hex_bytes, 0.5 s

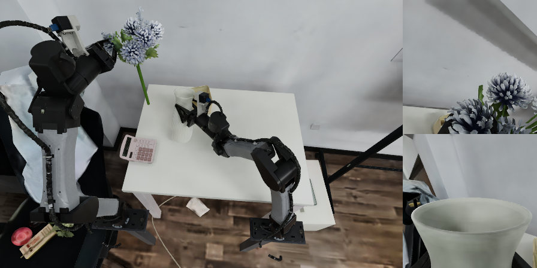R -57 724 579, -71 -12 70, 65 27 71, 69. L -234 404 524, 37 3 93, 79 -53 -30, 33. Camera 965, 2 86 52, 100 -2 0

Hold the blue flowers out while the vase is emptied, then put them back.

73B8AC89F5A16A3B34B1A800800800800800800FFF
